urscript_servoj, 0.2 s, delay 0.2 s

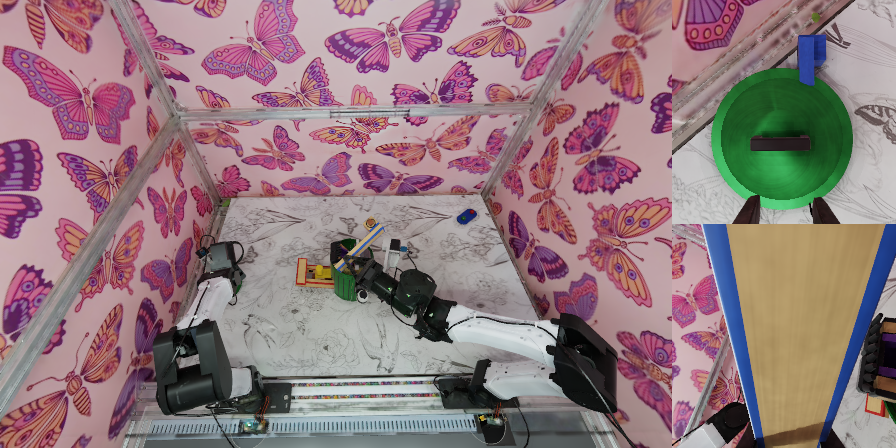R joints 56 77 40 36 8 67, 264 38 270, 67 74 -2, 27 -27 -92, 31. L joints 13 80 46 -23 -20 -28, 316 433 87, 42 43 -80, 73 -69 1, 31. Camera -105 73 888, 62 0 -78, -2 -100 -1
servoj([0.9806, 1.3371, 0.6970, 0.6202, 0.1446, 1.1706]) # right
rq_move(171) # right
servoj([0.2267, 1.4001, 0.7991, -0.4027, -0.3431, -0.4918]) # left
rq_move(170) # left

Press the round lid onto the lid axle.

rq_move(255) # right
servoj([0.2234, 1.3971, 0.7898, -0.3939, -0.3541, -0.4891]) # left
rq_move(61) # left
